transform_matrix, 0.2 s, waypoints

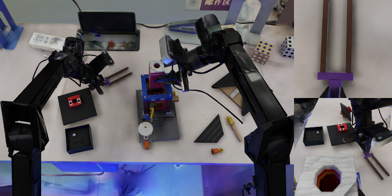R 437 -25 214, -7 88 -48, 100 8 0, 40. L 535 168 22, 26 -41 -87, -85 -53 -1, 13. Camera 0 -2 862, 48 1 -88, -1 -100 -1
right matrix: -0.043 0.997 -0.068 0.437 0.475 0.080 0.876 -0.025 0.879 0.005 -0.477 0.214; gripper: 0.040
left matrix: 0.457 -0.850 0.263 0.535 -0.746 -0.527 -0.407 0.168 0.484 -0.010 -0.875 0.022; gripper: 0.013

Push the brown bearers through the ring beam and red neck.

right matrix: -0.042 0.997 -0.069 0.437 0.475 0.081 0.876 -0.025 0.879 0.004 -0.477 0.214; gripper: 0.028
left matrix: 0.438 -0.866 0.241 0.526 -0.762 -0.500 -0.412 0.167 0.477 -0.003 -0.879 0.052; gripper: 0.000
